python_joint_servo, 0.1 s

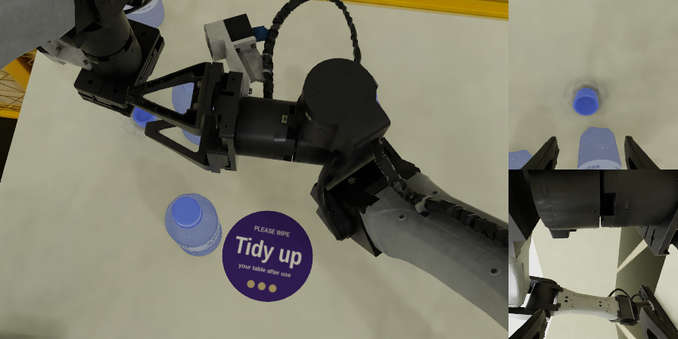R joints 42 106 55 50 -48 90, 274 104 234, 0 100 0, -1 0 -100, 80. L joints -21 116 92 -65 0 -98, 364 169 83, 2 -1 -100, 97 -24 2, 59. Camera 92 -22 701, 29 4 -96, 13 -99 0
right.servo_j([0.736, 1.845, 0.966, 0.881, -0.840, 1.578])
right.gripper.move(0.080)
left.servo_j([-0.368, 2.027, 1.612, -1.131, 0.001, -1.702])
left.gripper.move(0.059)

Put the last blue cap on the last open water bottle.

left.servo_j([-0.370, 2.059, 1.511, -0.999, 0.000, -1.702])
left.gripper.move(0.060)
